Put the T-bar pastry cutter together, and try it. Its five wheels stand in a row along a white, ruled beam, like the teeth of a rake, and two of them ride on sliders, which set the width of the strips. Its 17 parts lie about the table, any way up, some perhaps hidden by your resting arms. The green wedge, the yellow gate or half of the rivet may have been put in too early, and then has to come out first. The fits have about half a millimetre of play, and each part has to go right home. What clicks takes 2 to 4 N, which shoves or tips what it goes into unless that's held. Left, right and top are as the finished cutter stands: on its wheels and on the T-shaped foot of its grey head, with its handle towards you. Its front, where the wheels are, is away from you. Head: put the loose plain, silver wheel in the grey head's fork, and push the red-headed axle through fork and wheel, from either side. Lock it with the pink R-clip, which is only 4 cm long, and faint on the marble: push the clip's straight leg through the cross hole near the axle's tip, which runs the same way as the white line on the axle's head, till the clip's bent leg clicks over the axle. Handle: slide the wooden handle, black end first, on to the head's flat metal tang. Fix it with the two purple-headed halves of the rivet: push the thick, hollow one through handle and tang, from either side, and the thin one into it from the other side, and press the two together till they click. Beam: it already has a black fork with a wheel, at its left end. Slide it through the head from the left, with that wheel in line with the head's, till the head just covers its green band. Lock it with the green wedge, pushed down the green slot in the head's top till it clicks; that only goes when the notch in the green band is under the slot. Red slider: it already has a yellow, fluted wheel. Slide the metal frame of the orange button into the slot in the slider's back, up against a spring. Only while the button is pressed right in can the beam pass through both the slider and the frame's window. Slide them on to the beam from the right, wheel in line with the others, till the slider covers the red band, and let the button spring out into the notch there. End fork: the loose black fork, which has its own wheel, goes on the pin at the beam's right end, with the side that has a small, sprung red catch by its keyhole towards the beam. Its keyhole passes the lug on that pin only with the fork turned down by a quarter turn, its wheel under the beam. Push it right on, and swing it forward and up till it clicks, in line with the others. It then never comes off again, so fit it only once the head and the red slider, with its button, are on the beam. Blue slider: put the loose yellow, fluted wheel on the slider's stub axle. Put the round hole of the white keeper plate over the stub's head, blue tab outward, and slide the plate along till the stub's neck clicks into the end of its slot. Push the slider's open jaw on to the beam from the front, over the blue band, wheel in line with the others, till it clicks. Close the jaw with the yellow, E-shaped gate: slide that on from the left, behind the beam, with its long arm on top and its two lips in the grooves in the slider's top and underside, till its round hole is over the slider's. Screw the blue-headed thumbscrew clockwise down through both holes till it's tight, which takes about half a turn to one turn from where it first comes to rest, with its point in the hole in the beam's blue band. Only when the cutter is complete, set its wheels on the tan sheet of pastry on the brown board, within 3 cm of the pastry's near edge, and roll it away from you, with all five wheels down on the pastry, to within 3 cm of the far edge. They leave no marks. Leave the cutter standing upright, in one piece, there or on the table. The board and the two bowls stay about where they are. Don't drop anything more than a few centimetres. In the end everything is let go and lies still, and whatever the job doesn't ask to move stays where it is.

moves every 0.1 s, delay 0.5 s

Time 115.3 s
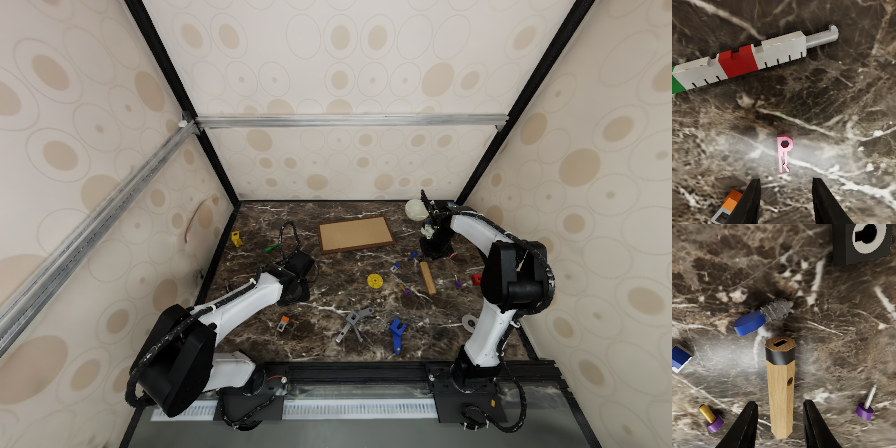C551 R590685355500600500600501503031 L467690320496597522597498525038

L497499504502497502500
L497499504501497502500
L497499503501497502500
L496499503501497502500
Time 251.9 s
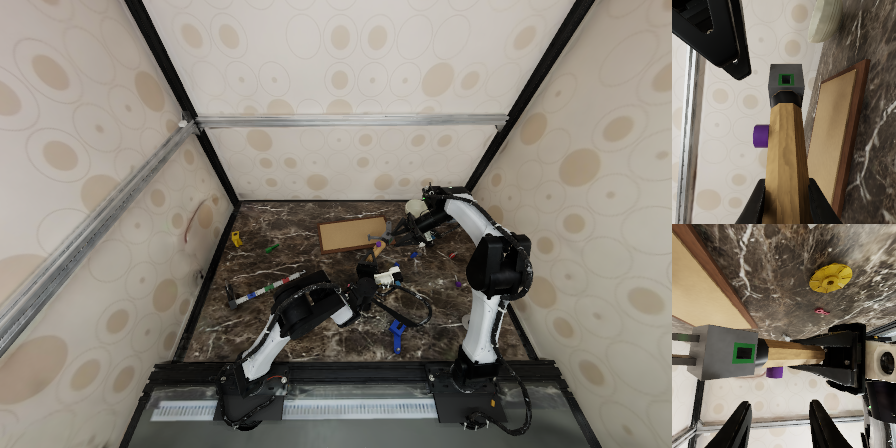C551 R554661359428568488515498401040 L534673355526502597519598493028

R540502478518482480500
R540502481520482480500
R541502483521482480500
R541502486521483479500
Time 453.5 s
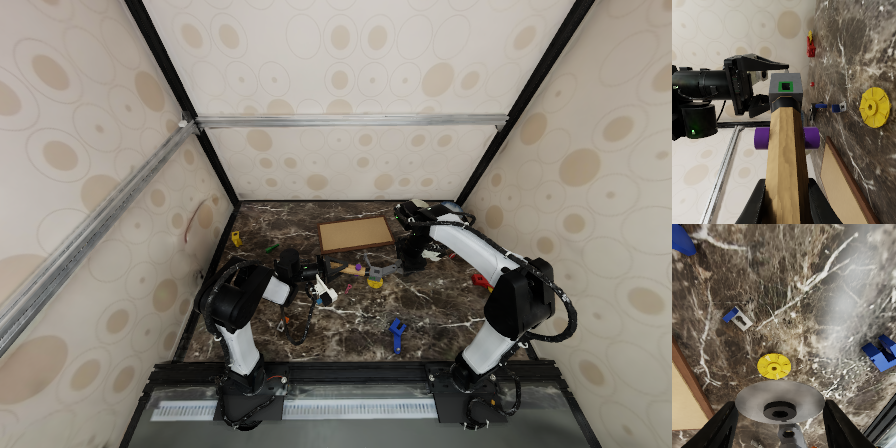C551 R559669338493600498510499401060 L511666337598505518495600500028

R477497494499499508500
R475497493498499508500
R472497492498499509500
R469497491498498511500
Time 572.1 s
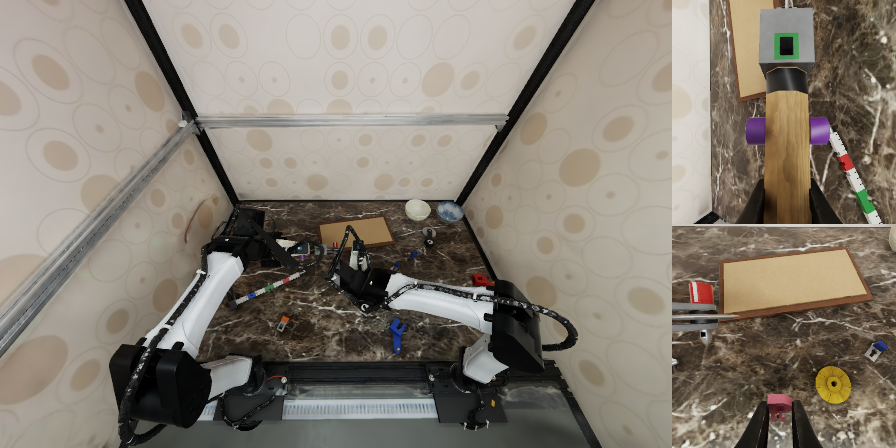C551 R518664335498563578600499503015 L466653344537582544504545411028

R497456512525497507500 L512498488487496501490
R498458511524497508500 L507496489493498500490
R497464511520498509500 L503495491496499500490
R497469510516500510500 L503494494
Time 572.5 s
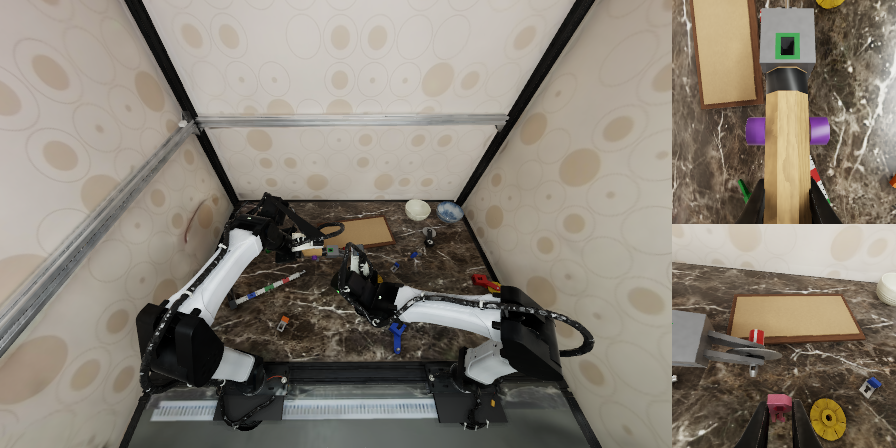C551 R519661338494545589599494510015 L476655343534591524510522403028

R498475510512501510500 L504494495
R499482509509501508500 L504493497
R501484508507502507500 L504493497
R500485507506502507500 L504493497
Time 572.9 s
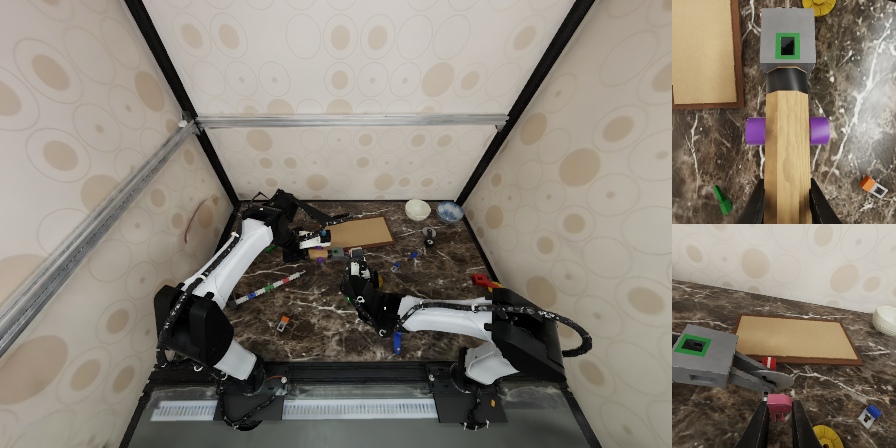C551 R519660339489529595598489515015 L478656341533593516514511402028

R501486508506502507500 L504493498
R501489507505502506500 L504493497
R502489507505502506500 L504493498
R502486507504502506500 L504493498
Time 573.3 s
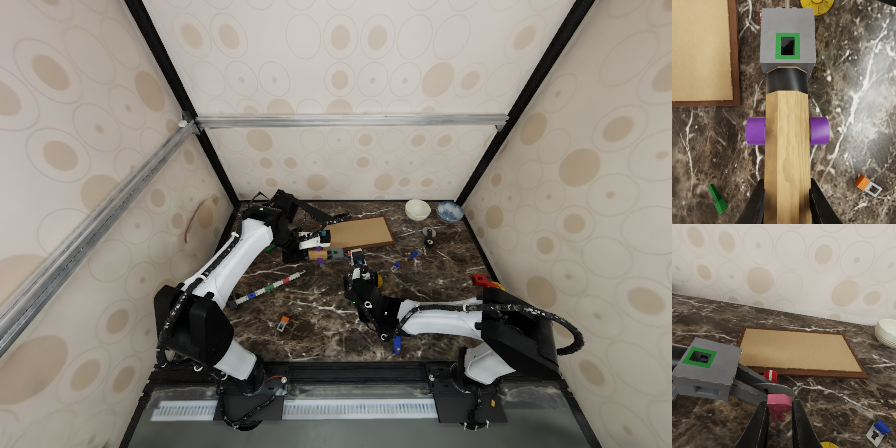C551 R518660340487523596598491516015 L478656341533593515515510402028

R502483507504502507500 L505493498
R502482507504502506500 L504493498
R502482507504502506500 L504493498
R502482507504502506500 L505493498
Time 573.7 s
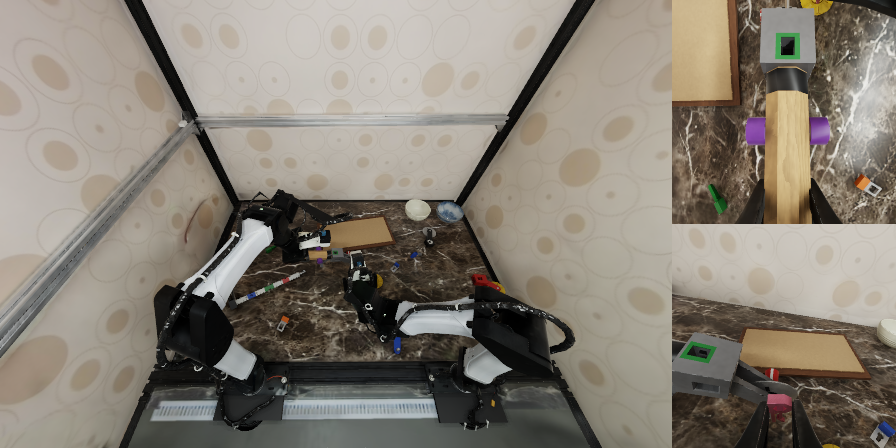C551 R517662340487522597598491516015 L478656341533593515515510402028

R502482507504502506500 L505493498
R502483507504502506500 L504493498
R502483507504502506500 L504493498
R502483507504502505500 L504493498
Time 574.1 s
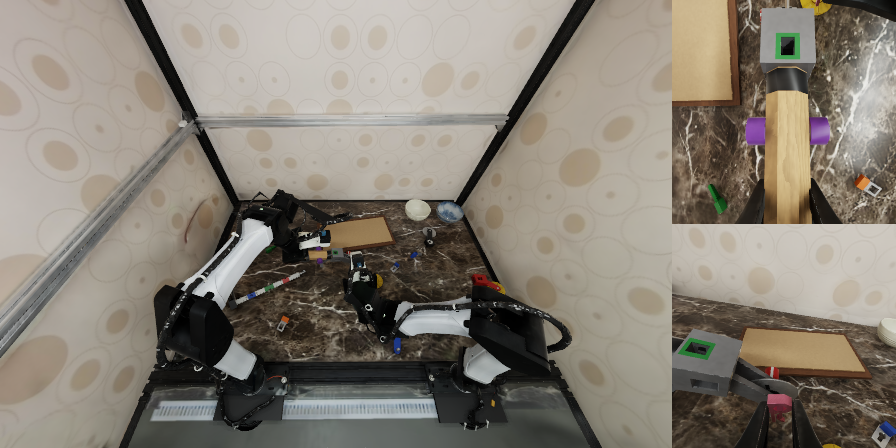C551 R517662340486522597598491516015 L478656341533593515515510402028

R502484507503502505500 L504493498
R502484507503502505500 L504493498
R502484507503502505500 L504494498
R502484507503502505500 L504496498
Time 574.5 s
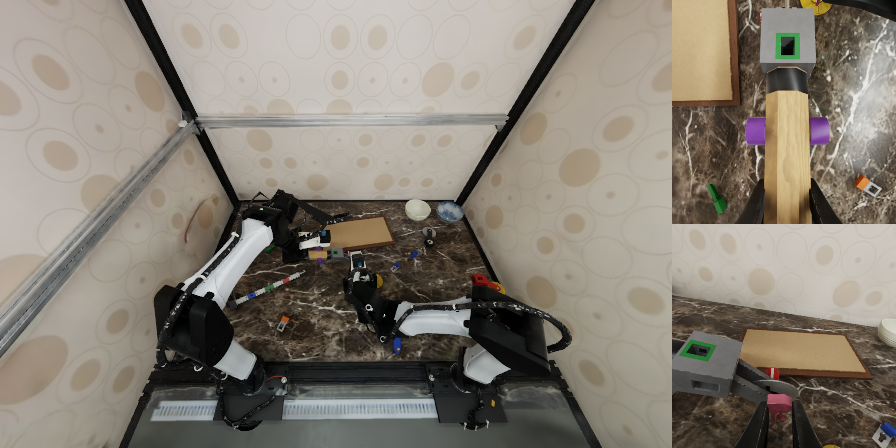C551 R517661340486521597598492516015 L478656341533593515515510402028

R502484507503502505500 L502498498
R502484507503502505500 L501499498
R502484507503502505500 L501499499
R502484507503502505500
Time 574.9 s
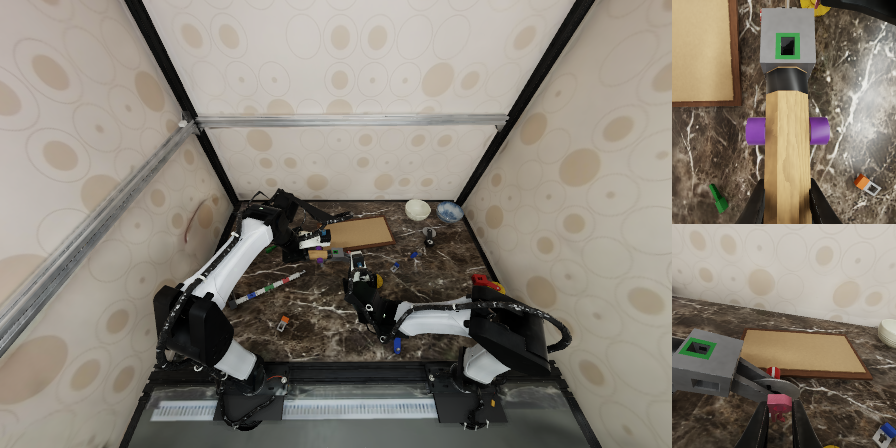C551 R517661340486521597598492516015 L478655341533593515515511402028

R502484506503502505500
R500484504503501505500
R499485503503501504500
R499486502503500504500
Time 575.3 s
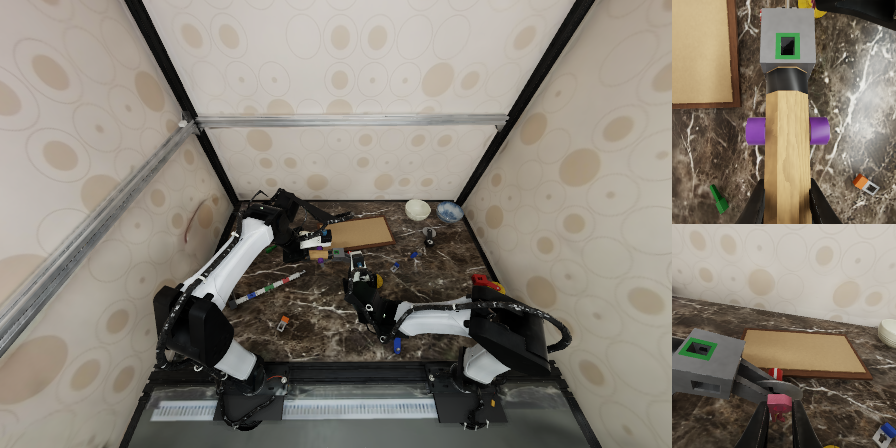C551 R517661340486521597598492516015 L479655340533593515514510402028

R499487502503500504500
R499487502502500504500
R499489502502500503500
R499489502502500503500
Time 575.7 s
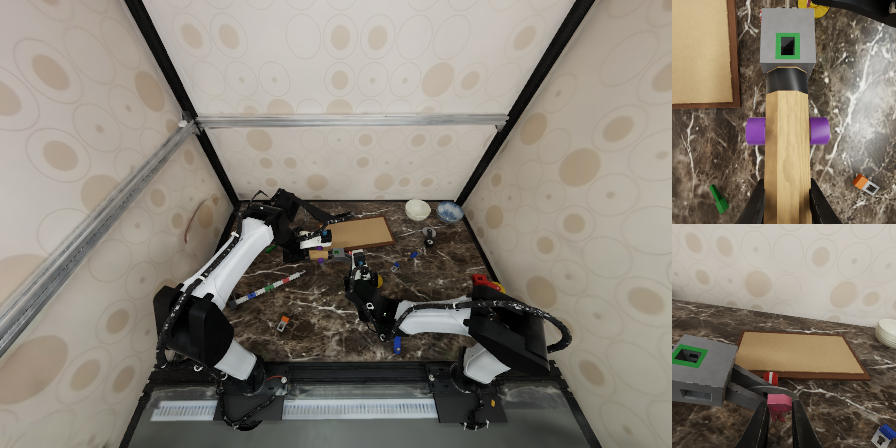C551 R518661341487520597599493514015 L479655340533593514514510402028

R499489502502500503500
R499489501502500503500
R499490501501500503500
R499490501501500503500
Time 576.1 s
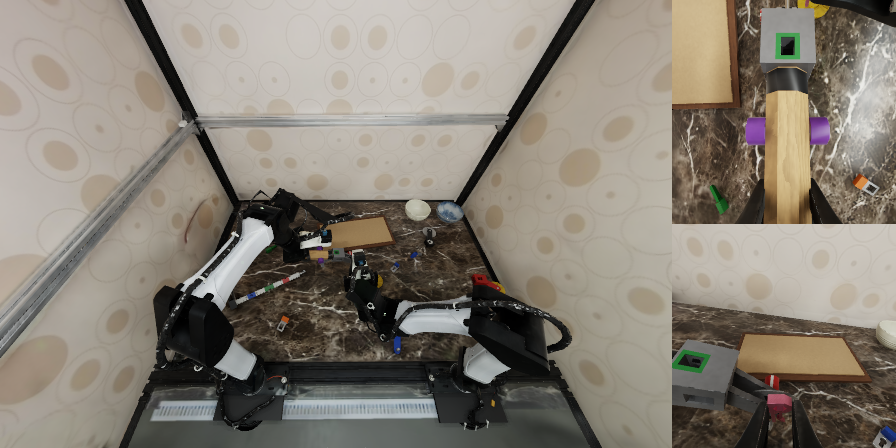C551 R518660341487519597599493514015 L479655340533593514514510402028

R499490501501500503500
R499490501501500503500
R499490501501500503500
R499490501501500503500
R499490501501500503500
R499492501501500504500
R499496502501500505500
R499502501500500505500
R498505501500500506500
R498508501500499506500
R498511501499499506500
R498513500499499504500
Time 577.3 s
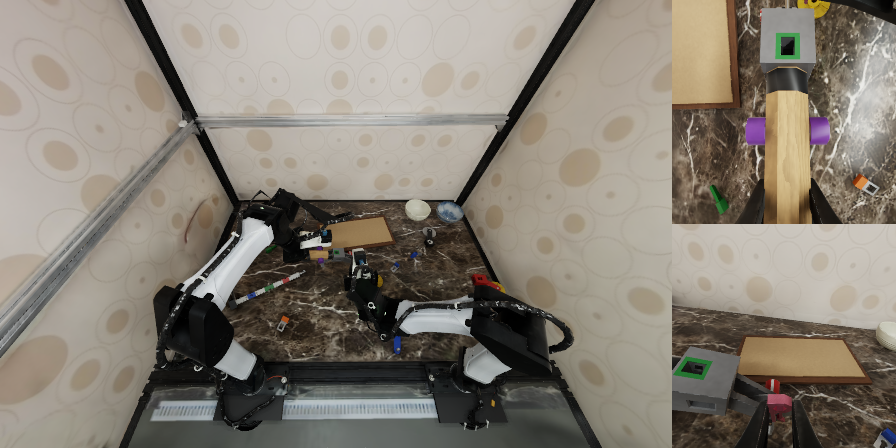C551 R518659342487518597599495514015 L479655340533593514514510402028

R498515499
R499515498
R499514498
R499514498498498498500
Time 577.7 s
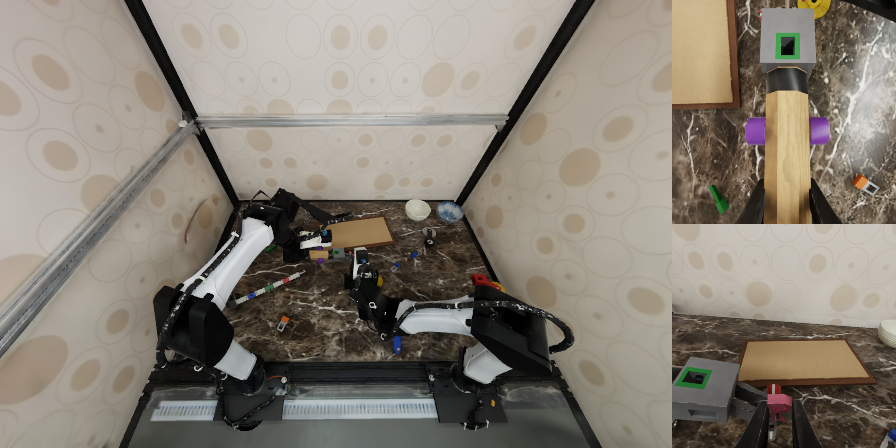C551 R518657342487516598599502513015 L479655340533593515514510402028

R499514498498498498500
R499514498498498498500
R500514498498499498500
R500514498498499498500
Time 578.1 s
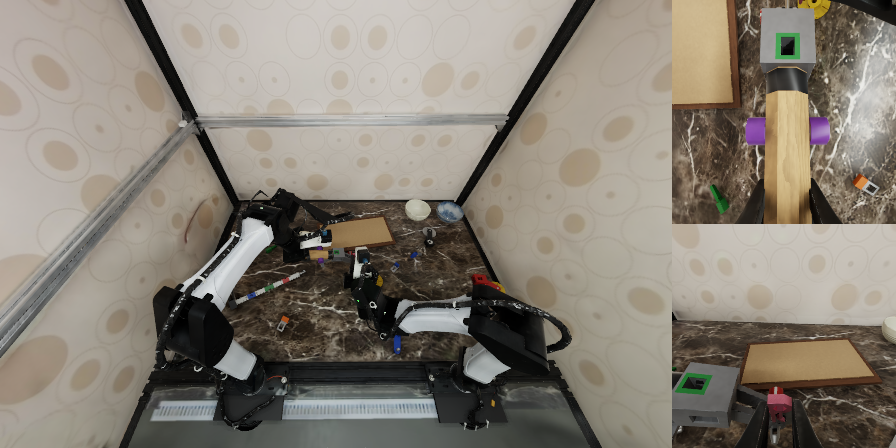C551 R518657342487516598599504513015 L479654340533593515514511402028

R500514498498499497500
R500514498498499497500
R500514498498499497500
R500514498498499497500
R500514498498499497500
R500514498498499497500
R500513498498499497500
R500510498
R499504499
R499502499
R499502499
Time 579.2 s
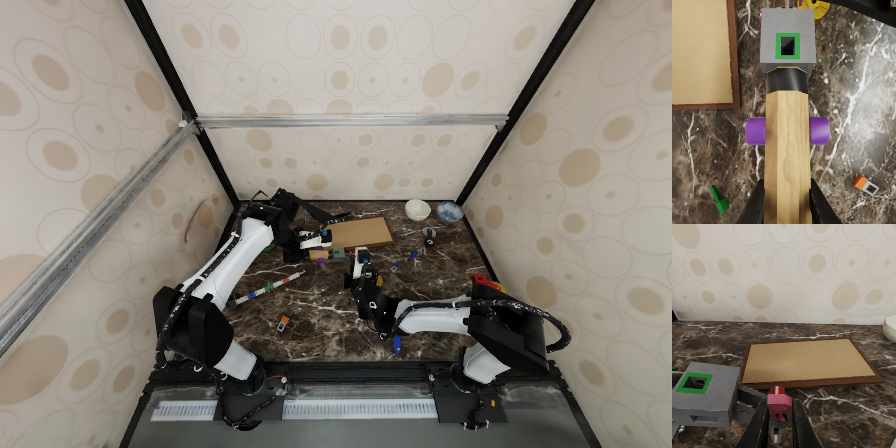C551 R517658342486516598599504513015 L479654340533593515514511402028

R499502499
R499502499
R499502499
R499502499
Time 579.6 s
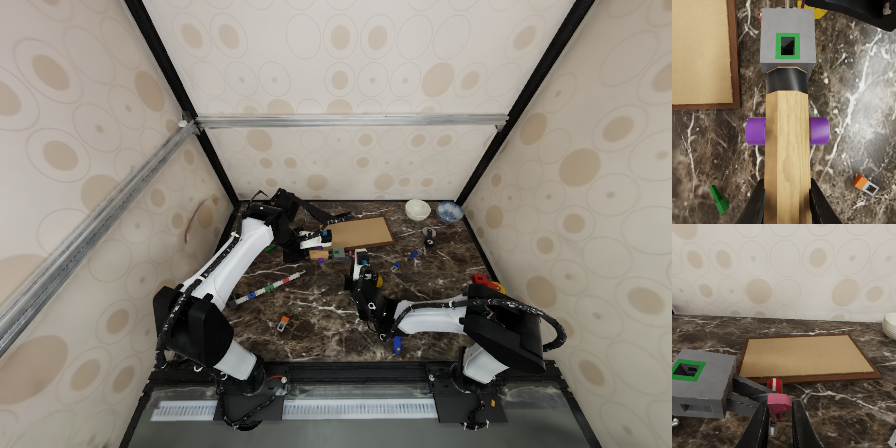C551 R518661342486518597599503513015 L479654340533593515514511402028

R499502499
hold
hold
hold
hold
hold
R500499500
R499499499
R499499500
R500499500
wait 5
R499499499
hold
hold
R499498500
R499498500
R499498500
R499498500
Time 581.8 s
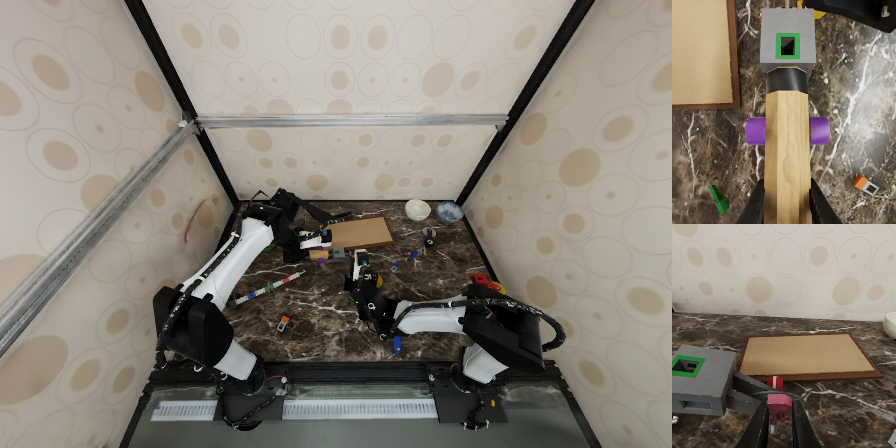C551 R518661342486518597599502514015 L479654340533593515514511402028

R499498500
R499498500
R499498500
R499498500
R499498500
R499498500
R499498500
R500498500
hold
hold
hold
R500499500
R500500500
hold
R500501501
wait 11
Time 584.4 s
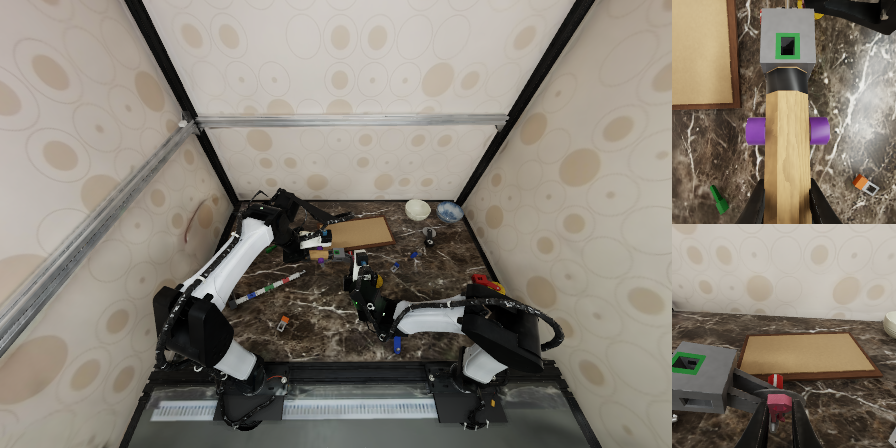C551 R517661342486519597599502513015 L479654340533593515514511402028

hold
R500501500500499500500
R500502500
R500502500
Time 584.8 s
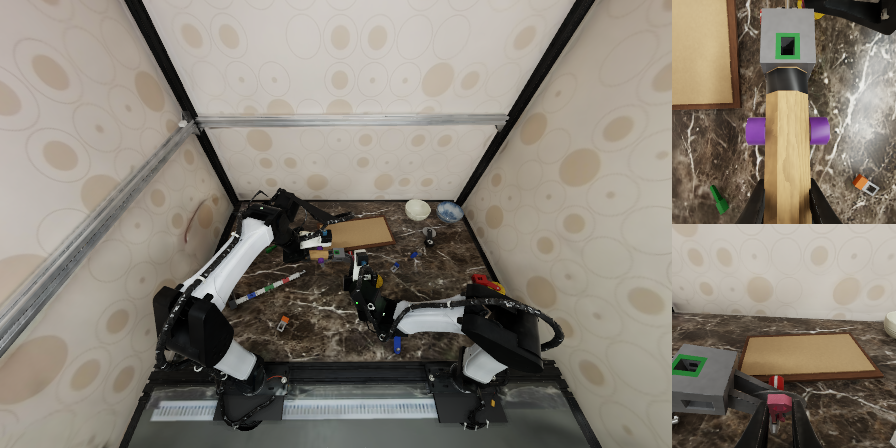C551 R517661342486518597599503513015 L479654340533593515514511402028

R500503500
R500504499
R500505499
R500506499
R500506499
R500506499
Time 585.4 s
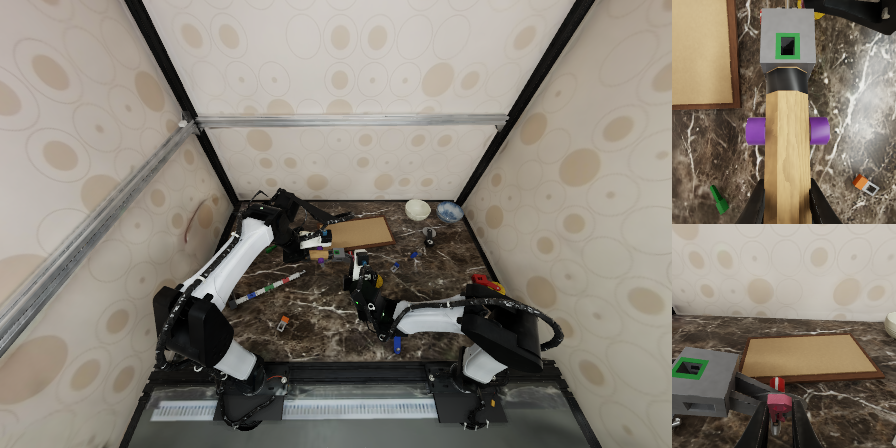C551 R517661342486517598599504513015 L479654340533593515514511402028

R500507499
R501506499
R501506499
R501505499
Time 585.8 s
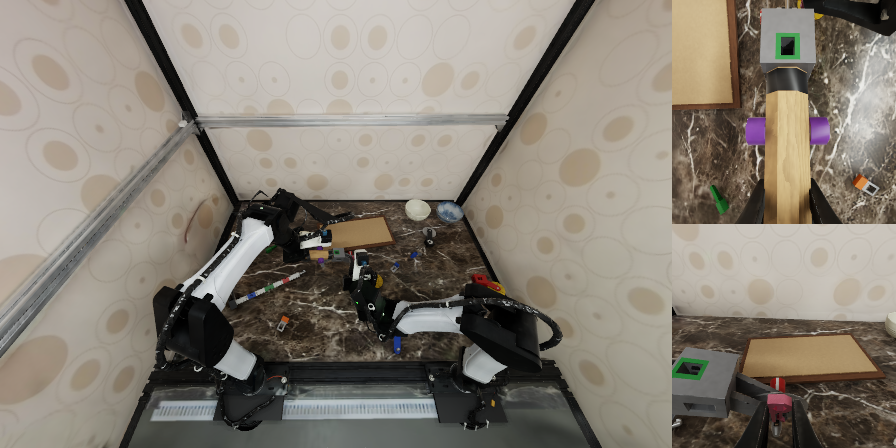C551 R517661342486517598599504513015 L479654340533593515514511402028

R501505499
R501505499
R501505499
R501505499
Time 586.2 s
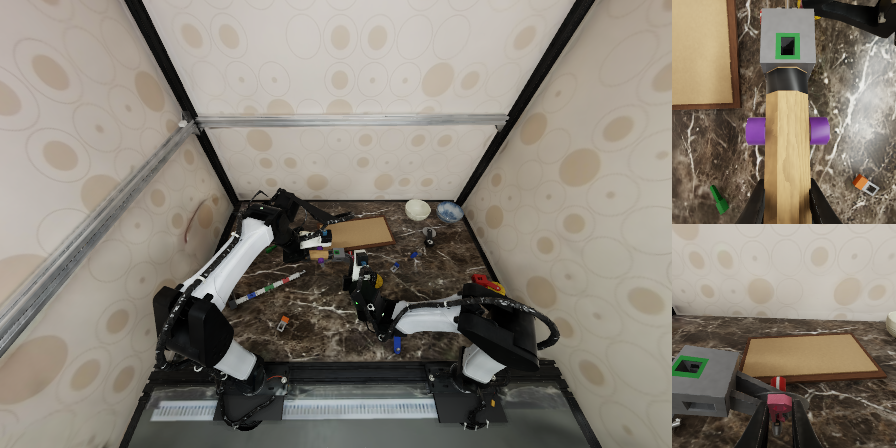C551 R517661342486517598599504513015 L479654340533593515514511402028

R501505499
R501505499
R501505499
R502505499
R502503499
R502502500
R502502500
R502502500
R502502500
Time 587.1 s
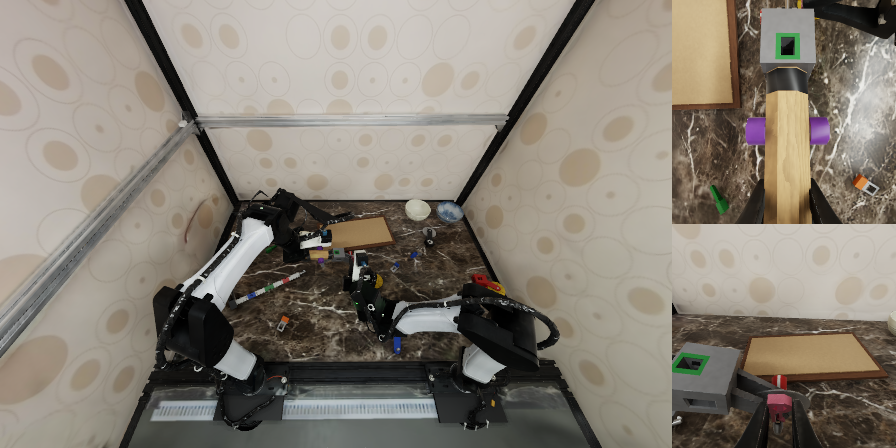C551 R517662342485517597599504515015 L479654340533593515514510402028

R502502500
R502502500
R502502500
R502502500
R502502500
R502502500
R501499499
R500495499500500500500
R501496499
R502496499
R503496500500501499500
R503496500
R503496500
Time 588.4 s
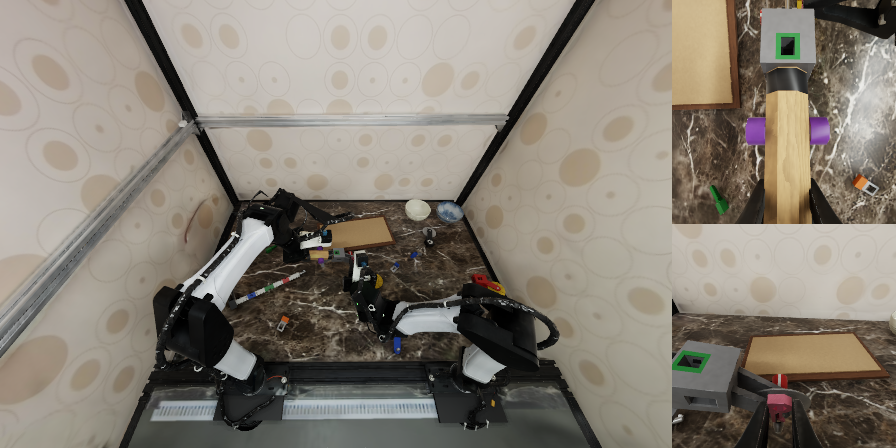C551 R517662342484517597599504515015 L479655340533593515514510402028

R503496500
R503496500
R503497500
R502497500
R502497500
R502497500
R501498500
R501498501
R501498501
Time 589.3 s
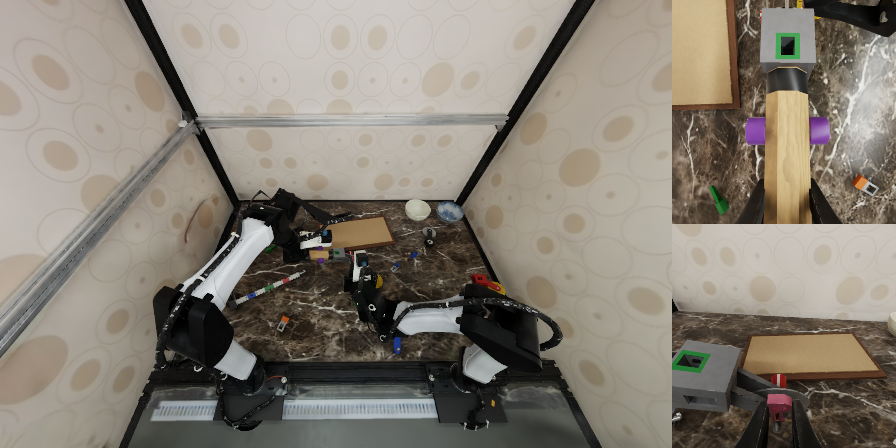C551 R517662342485518597599503515015 L479655340533593514514510401028

R501497500
R501498500
R501498500
R501498500
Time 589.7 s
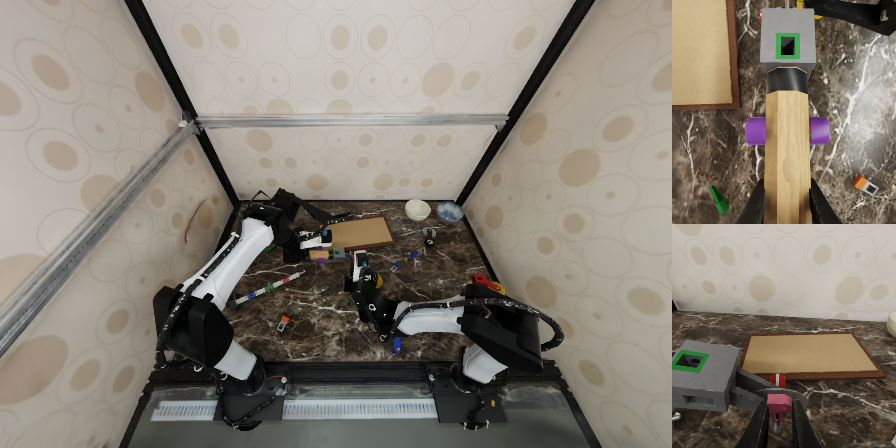C551 R517662342485518597599502515015 L479655340533593514514510401028

R500497500
R501498500
R501498501500500502500
R501498501
hold
R498497499
R496495499501499504500
R496493499501499505500
R495493500502499505500
R495493500502499505500
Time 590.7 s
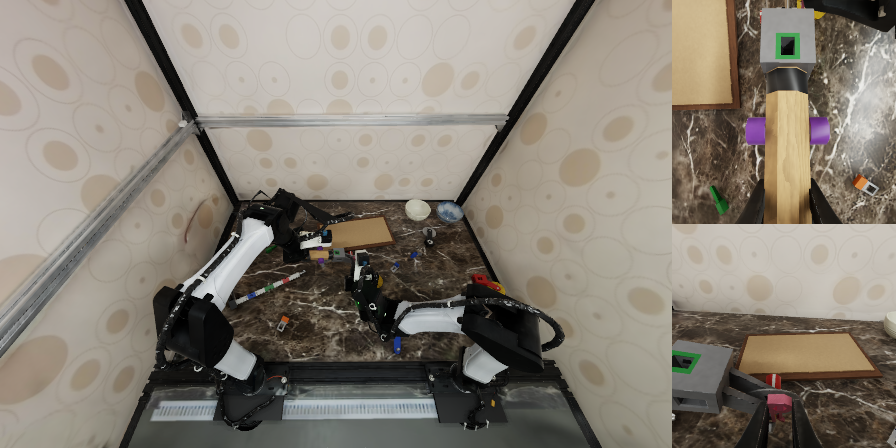C551 R519663342486519597599501514015 L479655340533593514514510401028

R495492500502499505500
R495492500502499505500
R495492500502499505500
R495492500502499505500
R495492500502499505500
R495492500502499505500
R495492500502499505500
R495494500501499504500
R496495499501499503500
R496496499
R496496499
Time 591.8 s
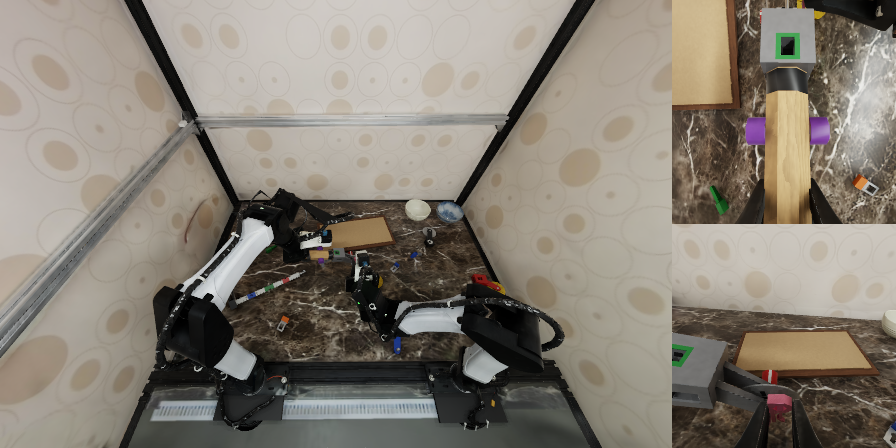C551 R519663342486519597599501514015 L479655340533593514514510401028

R497497499
R497497499
R497497499
R497497499
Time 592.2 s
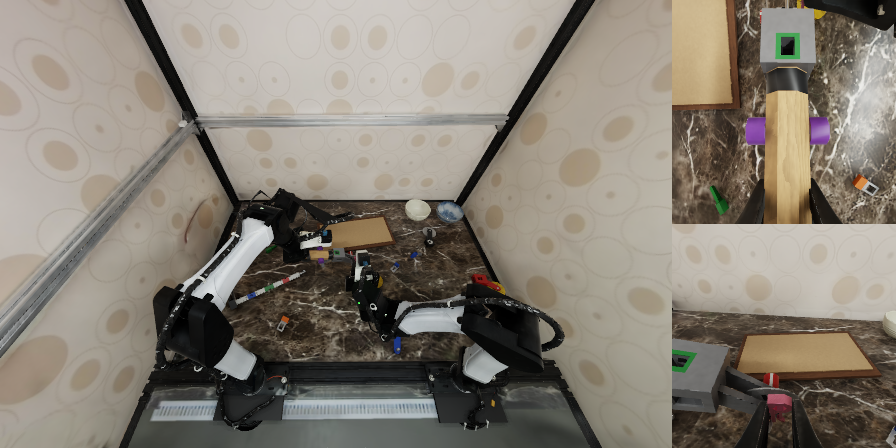C551 R519662342486518597599502514015 L479655340533593514514510401028

R497497499
R497497500
R497497500
R497497499
R497498499
R497498500
R497498500
R497498500
R498498500
R500498500501500501500
R500498500500500504500
R500499500500501507500
R500499500499502511500
R500499500498502514500
R500500500499502511500
R500500500499501508500
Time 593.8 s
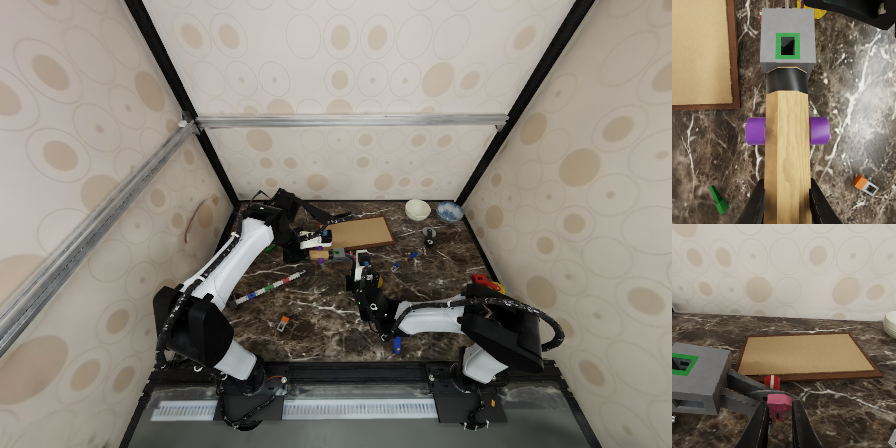C551 R519662342486517597599503514015 L479655340533593514514510401028

R500500500500501504500
R500500500
hold
hold
